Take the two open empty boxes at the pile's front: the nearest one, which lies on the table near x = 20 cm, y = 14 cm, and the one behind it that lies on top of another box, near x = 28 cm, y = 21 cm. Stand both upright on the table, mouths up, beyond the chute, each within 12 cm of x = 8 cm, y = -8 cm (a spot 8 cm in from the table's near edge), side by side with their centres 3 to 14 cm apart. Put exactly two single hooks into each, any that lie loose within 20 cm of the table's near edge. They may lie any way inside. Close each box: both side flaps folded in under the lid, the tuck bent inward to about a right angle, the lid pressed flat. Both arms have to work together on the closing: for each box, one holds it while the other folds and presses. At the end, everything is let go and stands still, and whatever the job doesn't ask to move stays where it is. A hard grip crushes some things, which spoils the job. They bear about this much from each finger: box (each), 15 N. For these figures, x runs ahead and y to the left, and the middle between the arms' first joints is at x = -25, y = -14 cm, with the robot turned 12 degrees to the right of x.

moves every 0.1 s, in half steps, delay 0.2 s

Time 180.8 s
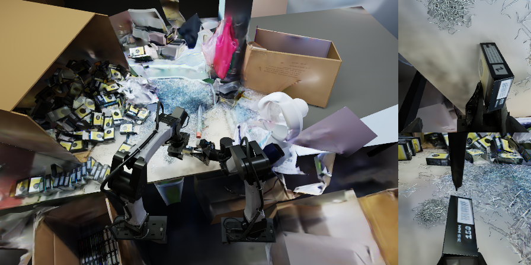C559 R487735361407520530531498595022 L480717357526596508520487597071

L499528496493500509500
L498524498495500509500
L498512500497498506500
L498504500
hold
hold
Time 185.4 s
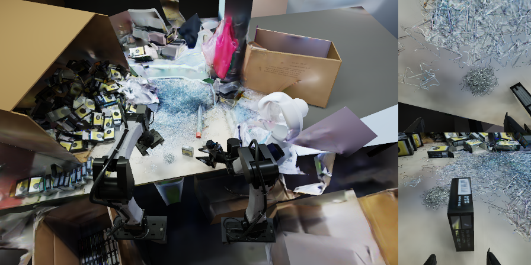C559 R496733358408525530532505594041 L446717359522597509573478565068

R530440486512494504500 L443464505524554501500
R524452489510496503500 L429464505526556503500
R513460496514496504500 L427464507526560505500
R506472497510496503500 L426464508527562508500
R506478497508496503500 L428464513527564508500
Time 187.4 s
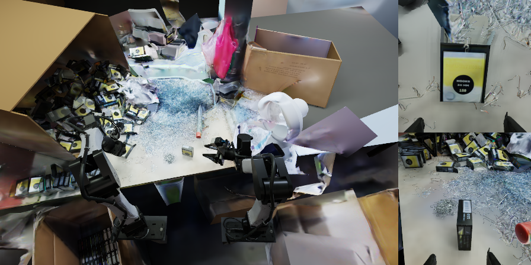C559 R503721356407521529529499596041 L403726359516598515595489471068

L498498502509508495500
L500492502509506493500
L501488504509504493500
L501486504509504493500
L501484504509502493500
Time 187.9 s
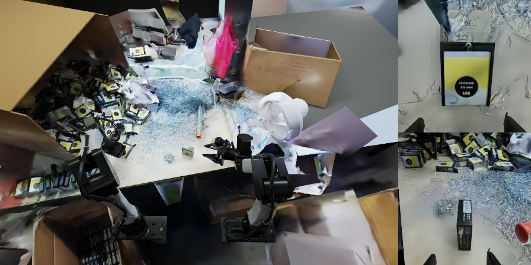C559 R503721356407521529529499596041 L402729359516598515594489468068

L501484504509502493500
L501484504509502493500
L501486504509502495500
L503486504506502497500
L502488502
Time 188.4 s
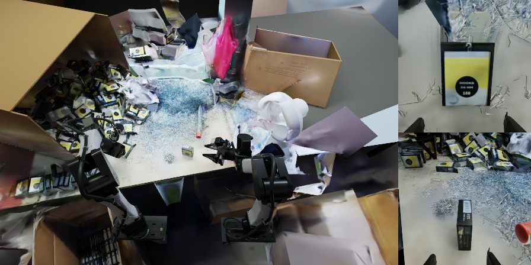C559 R503721356407521529529499596041 L402729359519597516594488467068

L500488502
L498488502
L498490502
L498490502
L498492500
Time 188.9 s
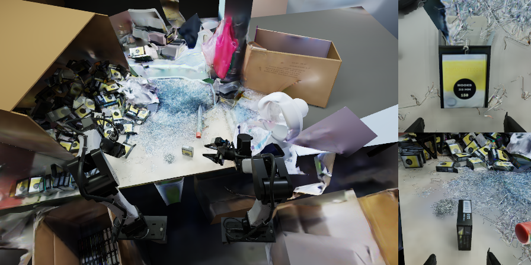C559 R503721356407521529529499596041 L402728359521596518593486466068

L498496500
hold
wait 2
L502518500499500504500
L504536501501500506500
L508552499499500506500
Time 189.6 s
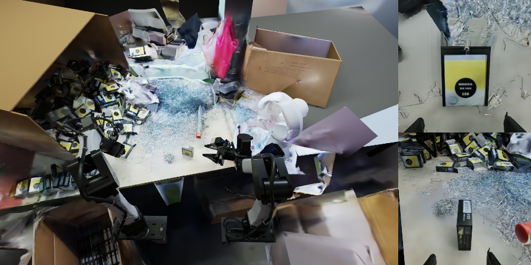C559 R503721356407521529529499596041 L402727360520596519593488466068

L510556499495500505500
L508540499496500503500
L510530497494500501500
L511526495492500499500
L508524497492500499500
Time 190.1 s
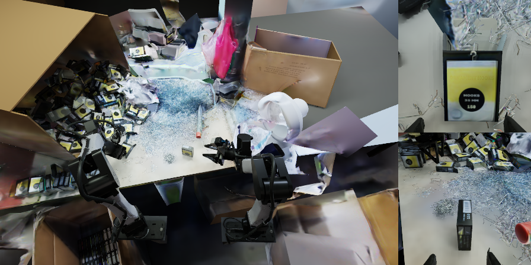C559 R503721356407521529529499596041 L402733361516596523593492465068

R497486490489502505500 L508524497492500499500
R497470479479504507500 L508522497492500499500
R495456465464504511500 L506530501
R490454450454504514500 L505538507
R487458442445504517500 L504530503498500500492
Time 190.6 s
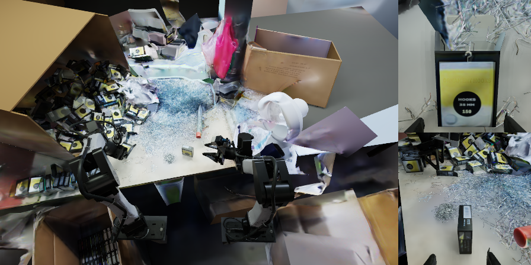C559 R502716355407520530531502595041 L403735361517596520593491465068

R486462440441502519500 L504518497498500500492
R475472444437502520500 L502504498498500500489
R466480449437500520500 L500500500500500500493
R453496462433500519500
R443508474433502519500
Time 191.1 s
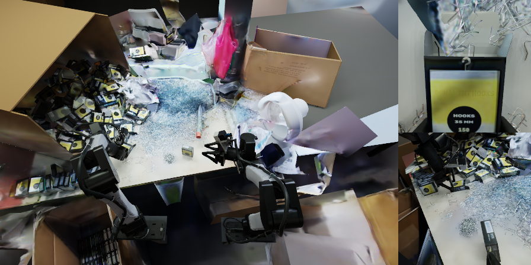C559 R501703348406518529533529590041 L403740361516597520593491466056

R433522485431504517500 L500478500
R430540495425508516500 L500458500
R433550503424510512500 L516434498504500499500
R437550506426510512500 L528412504514500500500
R453542506440510508500 L525410511520500503500
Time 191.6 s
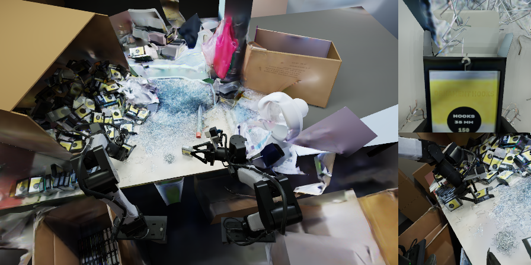C559 R488698345403512522525556579041 L404739359518597516593488466056

R457536508447508507500 L540418505522500501500
R456528510455508508500 L560436490519500494500
R448524513457506508500 L578442478517500490500
R460520511465506505500 L558452485515500490500
R456522512467506506500 L558454485515500490500
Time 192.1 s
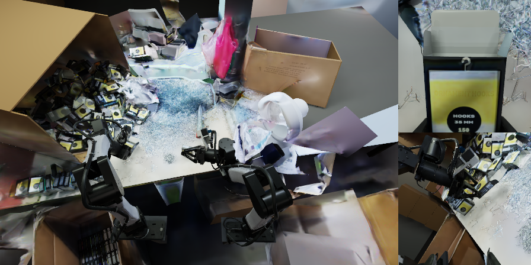C559 R478702346403512521522579557041 L412727357517596522593491464056

R448524515469506508500 L567458481515500490500
R435530516463506507500 L582454476518500488500
R452530512467506504500 L560456488517498490500
R450532514471506504500 L558462487515498490500
R448532515477506505500 L558472485513498492500
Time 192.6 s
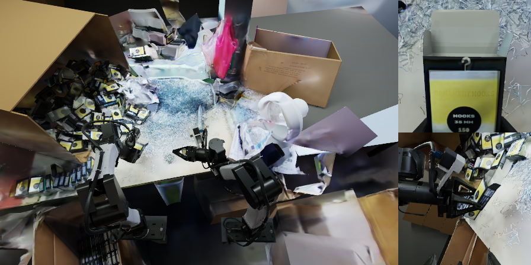C559 R469704347403511521519589542041 L425721352521593529592491462056

R444538515475506505500 L561472484513498492500
R452538512477506503500 L550470486513498492500
R460532511479506503500 L538474489511496493500
R473526509486504502500 L523482493507498495500
R475526507488504500500 L519484496507498495500
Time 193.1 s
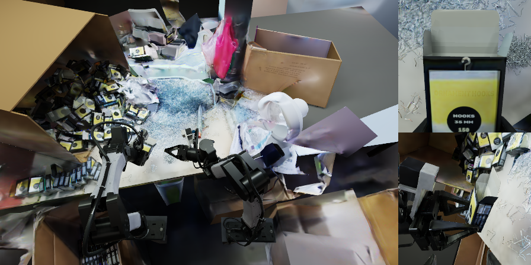C559 R460707350403510521516594531041 L436717349524591534592490462056

R477526505490502501500 L519484494506498497500
R475526503490502501500 L521482495508500497500
R476528501490502501500 L519480496508498497500
R476528501490502499500 L517484496508498497500
R476528501490502499500 L517484494506498499500
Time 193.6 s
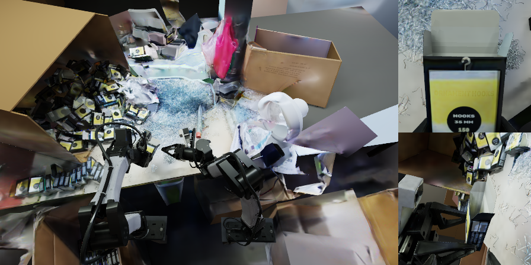C559 R457708351403509522515595526041 L440716347526590536592489462056

R478526501490502499500 L513486494506498499500
R484528500492502499500 L506486497506498499500
R488526500492502499500 L502490498
R490526499494500499500 L500488500
R490522499 L500488500
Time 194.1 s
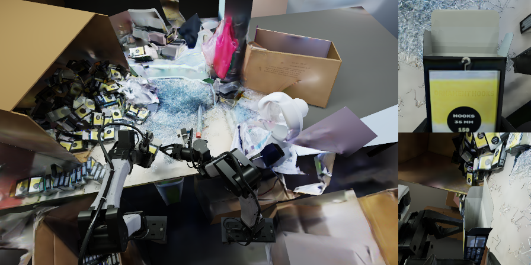C559 R454709352403509522515596524041 L443715346527589537592488462056

R490522499 L500488500
R490522497 L500488500
R493518495 L500490502
R494510497 L500496502
R498504500
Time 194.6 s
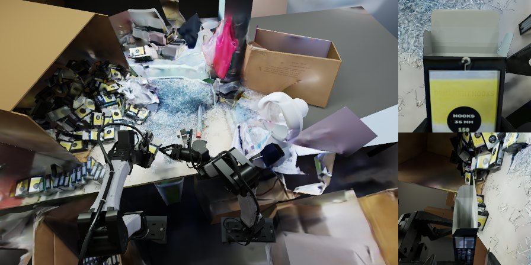C559 R453711352403510522515596522041 L443714346527588539592489462056

hold
hold
hold
R484498500
R468496498503500504500
R462498501
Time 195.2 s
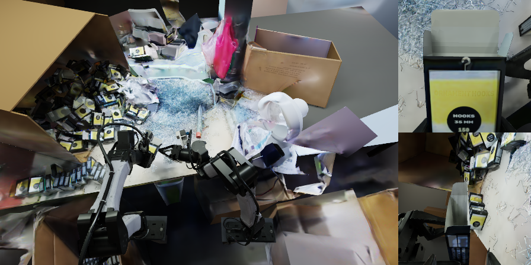C559 R453711352403510522515596522041 L443714346527588539592489462056

R463504505
R481504508
R493502507
R499506504
R502506502
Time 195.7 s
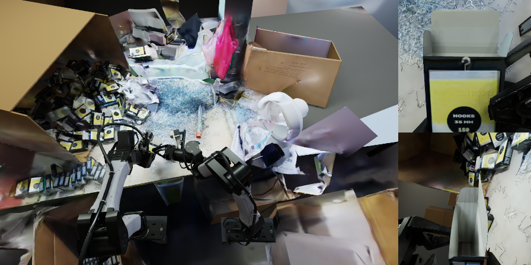C559 R446710352403507522512596524041 L443714346527588539592489462056

R500506502496500497486
R502506502496500497486
R500504502498500498494
hold
hold
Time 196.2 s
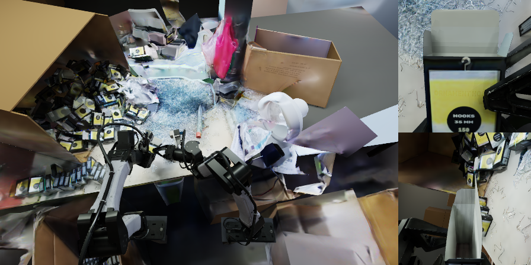C559 R446711352403508522513596523027 L443714346527588539592489462056

hold
R502500500500500500491
R502500500500500500491
hold
hold
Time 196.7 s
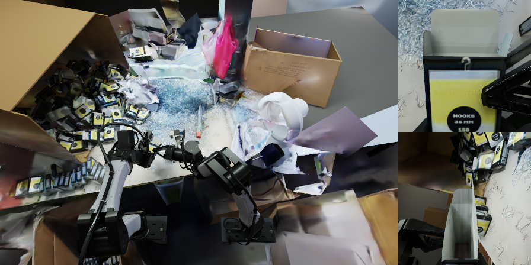C559 R446711352403508522513597522023 L443714346527588539592489462056

hold
R500498498502500500507
hold
hold
L500500500500500500511
L500500500500500500511
L500500500500500500506
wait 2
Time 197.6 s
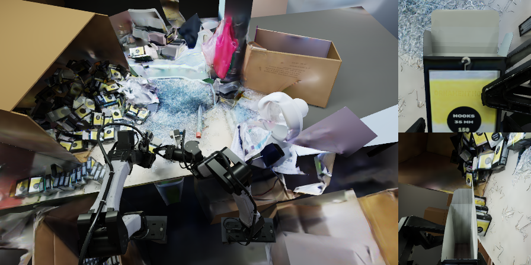C559 R446711352403508522514597522022 L443714346527588539592489462066

hold
L495482489
L490464481
L473456472497512506500
L456448480499524510500
R509506495511502493500 L445462491498538516500
R517510492522504487500 L444480497498550518500
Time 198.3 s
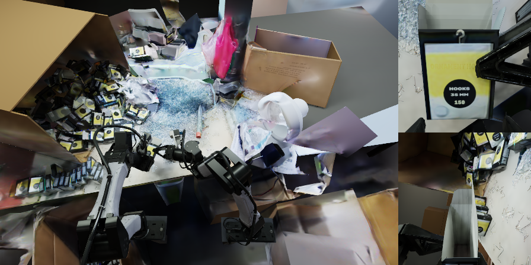C559 R446711352403508522513596523022 L441711341526591534592488462066

R524514487535506482500 L442498494493556519500
R528504486543506479500 L441502492491558519500
R528496486549508480500 L440502494493560519500
R528496486551508478500 L438504496493560521500
R528500484551508476500 L438516494491560523500
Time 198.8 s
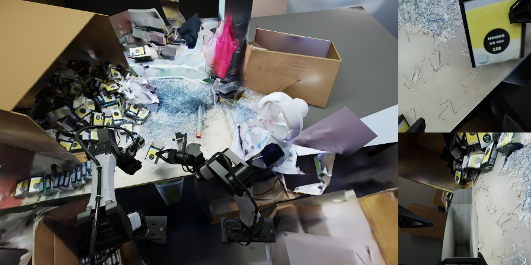C559 R449716350404515526524590536022 L429711336524595519581491441066

R528504484551506476500 L441524492491558523500
R526502485551506478500 L447540491487558522500
R524504487547506478500 L451548492487556522500
R515498490534504484500 L465538493488540517500
R509488495523502493500 L469540488488534515500
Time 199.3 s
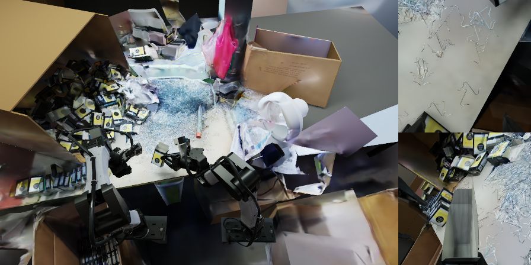C559 R455719346408520535538571559022 L419717333516599505557495418066

R504488497512502498500 L476546487486530512500
R503490494506500499500 L478550485486530512500
R501488494 L482544484487526508500
R501486494 L486534486487522506500
R501490494 L487530488489518507500
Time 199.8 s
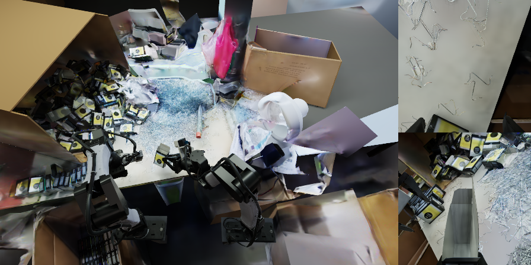C559 R456720346410521538542561567022 L414724332507600498539495408066

R501496496 L487530490489516505500
R501502496 L489528489489514505500
L491528489489514505500
L491528489489514505500
L493522489490512503500
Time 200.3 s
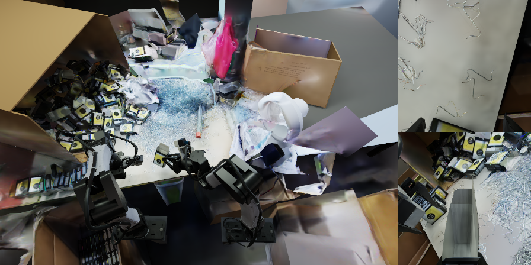C559 R456718345410519538542561568022 L412728332502600494531494405066

L495518489492508501500
L497514492494506499500
L499512494494504499500
L499510494494504499500
L499510494494502499500
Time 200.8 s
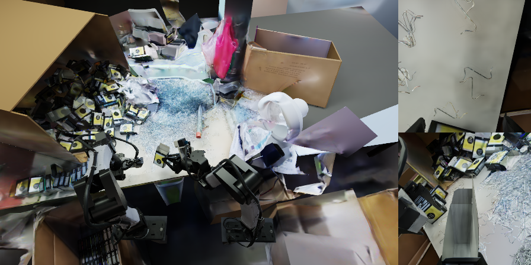C559 R456719345410520538542561568022 L411730331500600492527493404066

L499508494
L501506496
hold
hold
hold
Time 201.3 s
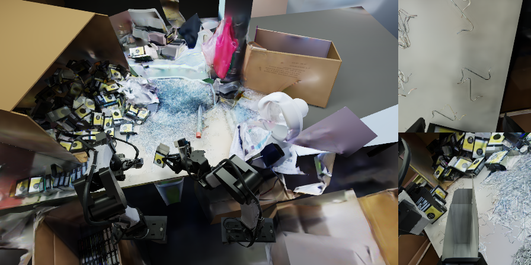C559 R456719345410520538542561568022 L411731330500600490526491404066

hold
R500510502500490500500 L501512496500500498460
R499522504500480500500 L501526492500500498460
R498520502500482500500 L501534492500502500471
R497520506500486500500 L501538490500500500488
R493510505502490502500 L501540494500500500495
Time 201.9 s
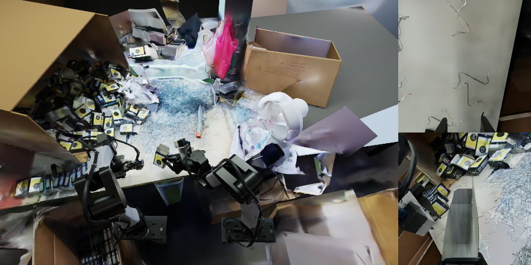C559 R456719345408520535539561569022 L411734330500599490525490404024

R495506509502494502500 L499542496
R494506511 L498526498
R496506514 L498512498
R496506512 L496500501
R497502506 L496498503
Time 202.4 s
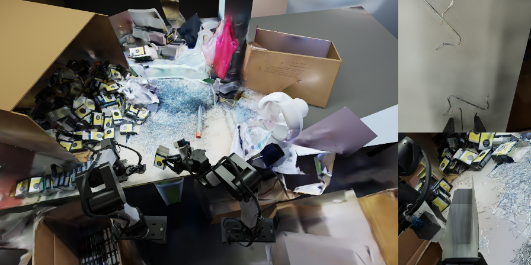C559 R456721344407520531536562570022 L412742328500599489525489404015

L496498501
L496498501
L496508501
L498516502
L500516498500498498485
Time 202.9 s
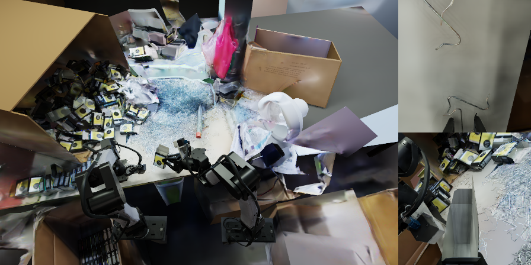C559 R456721345407519530535562570022 L411742328500599490525490404015

L501514496498500498485
L503512492
L503512490
L503512490
L503512490
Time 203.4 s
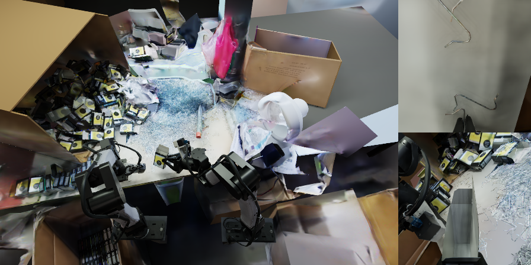C559 R456721345407519530535562570022 L411742330499600492524492403001

L503512490
L503512490
L503492494
L502472498496496497500
L503452506499482496500
L498432528506466499500
L499428536512454502500
L505430535514446502500
L510434532514442500500
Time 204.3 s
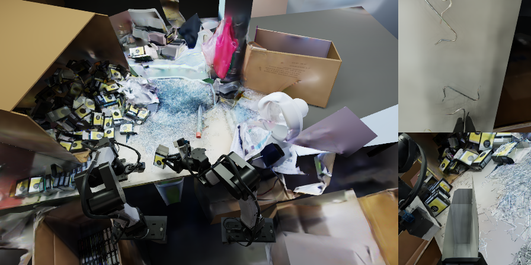C559 R456721345407519530535562570022 L412738327503599485531485406001

L516436532514440498500
L521438537515440496500
L525438540517440496500
L531440542517440496500
L535438543515440496500
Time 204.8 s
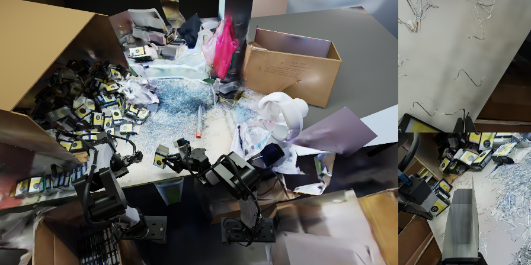C559 R456721345407519530535562570022 L414729330506599488561487422001

L540440550515440494500
L543442554515438494500
L547444555513438494500
L550446553511436491500
L550448553509436491500
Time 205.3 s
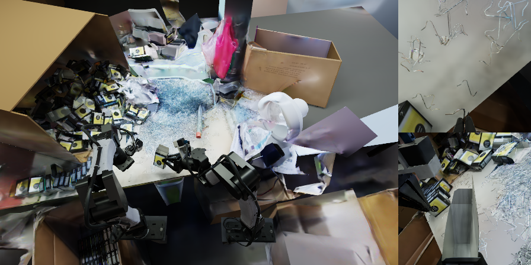C559 R456721345407519530535562570022 L420722337509599494584489446001

L550452551508436489500
L552456549506436489500
L552456549504436486500
L552456549502438486500
L552456549502438486500
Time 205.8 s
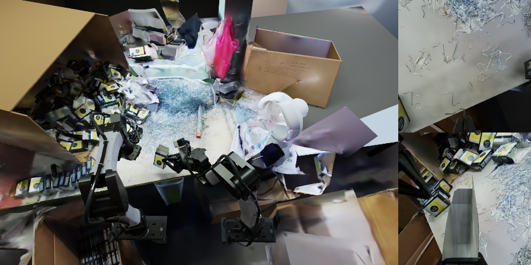C559 R456721345407519530535562570022 L428714345513599500597488478001

L554456547502438486500
L555454545502438486500
L555456545502438484500
L555458543502438484500
L562464536500438484500
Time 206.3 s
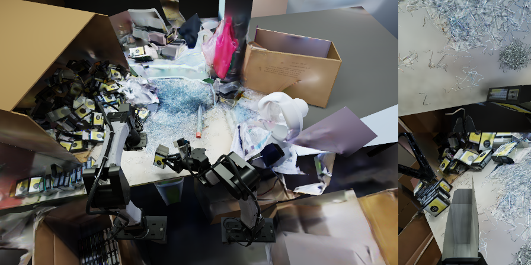C559 R456721345407519530535562570022 L436708354517598504598483513001

L569468529500438486500
L573480516500444486500
L568488505500450488500
L559494498500458488500
L549496494499466490500
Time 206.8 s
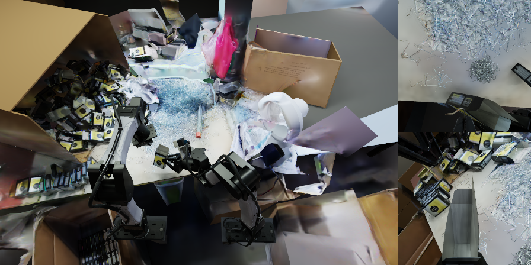C559 R456721345407519530535562570022 L446705359520598509587478545001

L534492490499476492500
L531488492503480492500
L529488494505484495500
L532488490505486495500
L530484490505488495500
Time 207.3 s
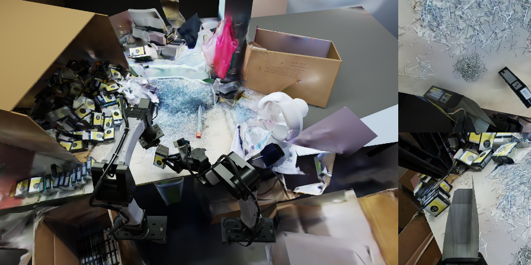C559 R456721345407519530535562570022 L452707359521597510577477559001

L529484492505488495500
L529484492505488495500
L525484493505490495500
L519484494505492495500
L515482496507494495500
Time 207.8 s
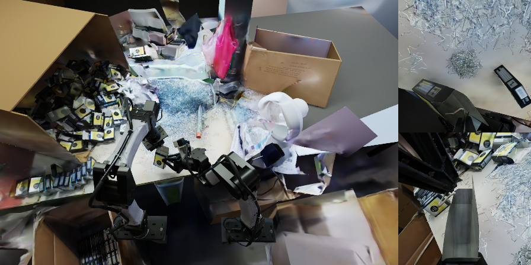C559 R456721345407519530535562570022 L456708358521597511573477564001

L513482496506496497500
L513480496506498497500
L513480496506500497500
L510484497
L506490499
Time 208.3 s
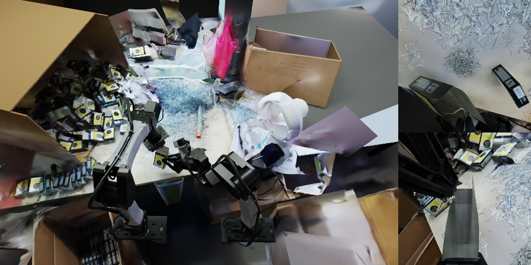C559 R456721345407519530535562570022 L457707358521597513571476566001

L504498499
hold
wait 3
L499510496500500498500
L495520491
L494526485499500496500
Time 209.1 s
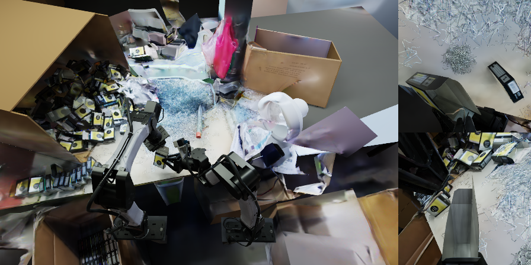C559 R456721345407519530535562570022 L458706358523596515571473566001

L490528485501500494500
L493518491
L491506495
L490500501500500500514
L490500503500500500510
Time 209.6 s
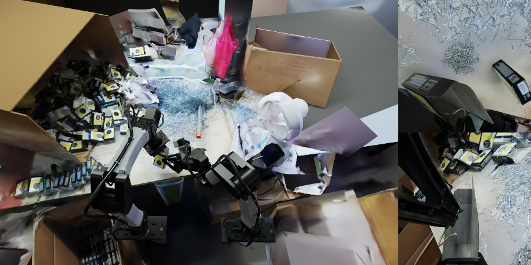C559 R456721345407519530535562570022 L459710355525596515570471565001

L490500503500500500505
L490500503
L492500503
L496500501
hold
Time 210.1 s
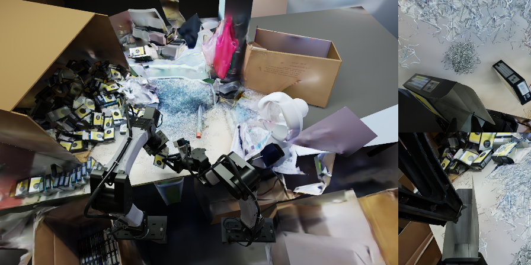C559 R456721345407519530535562570022 L458710355526595515570471565010

hold
hold
L494480497
L488460496
L466446512
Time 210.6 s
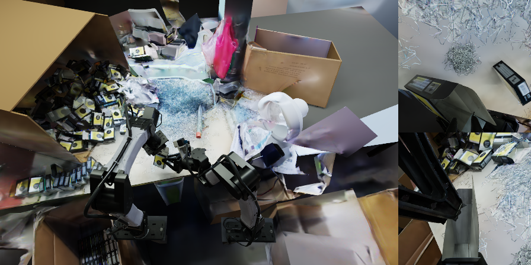C559 R456721345407519530535562570022 L457710355526595515570471565010

L449438532508500499500
L458456531508502499500
L451482518504516503506
L441502504499528504506
L447504505499524504500
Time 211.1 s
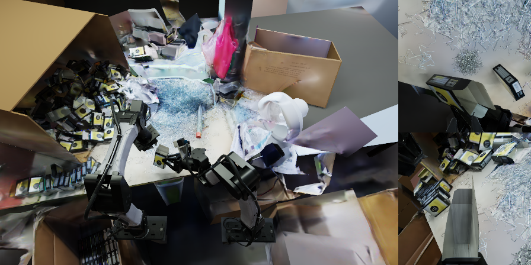C559 R456721345407519530535562570022 L449701356526595516569470566012

L454510494501536506500
L458518478501546510500
L448526463498554512500
L444532450496558514500
L442526448500560514500
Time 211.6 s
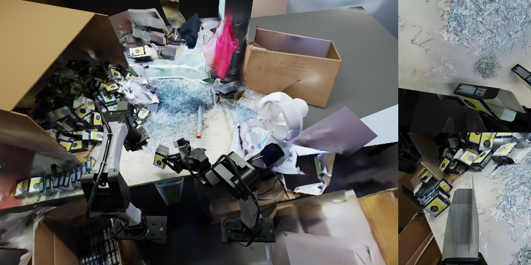C559 R456721345407519530535562570022 L438703354525596511580473553016

L440524448500562516500
L440530448500564518500
L442538450500564518500
L449552457500564518500
L454560464500562518500
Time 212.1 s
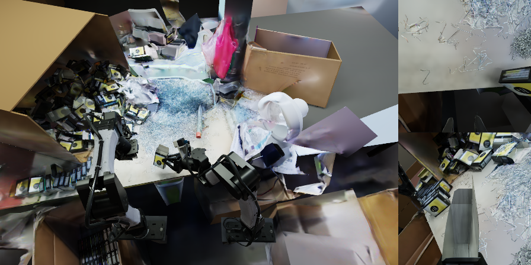C559 R456721345407519530535562570022 L428709343523597502594477524016

L469544474498546514500
L475542479496540512500
L478542485498534512500
L480546481496532512500
L482540482497528510500
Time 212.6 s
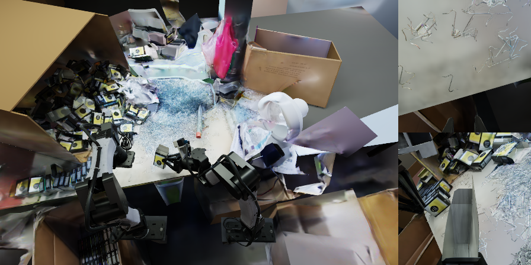C559 R456721345407519530535562570022 L422720337516599498598484494016

L486526486497520508500
L487522488497516508500
L487522492497514508500
L487522490497512508500
L489522489497512506500
